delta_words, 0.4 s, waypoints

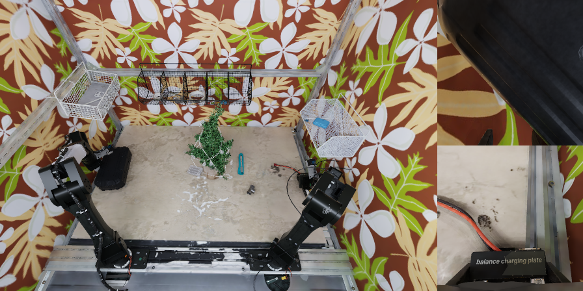R 447 873 514, -3 67 74, 100 -5 8, 67. L -649 825 567, -31 90 31, 65 44 -63, 29. Camera 890, 0 77 64, 100 0 0

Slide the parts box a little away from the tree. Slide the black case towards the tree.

R left 63 up 9 near 28 tipnear 1 cw 3 close 41 L right 72 down 16 away 21 tipnear 8 cw 29 tipright 2 open 42
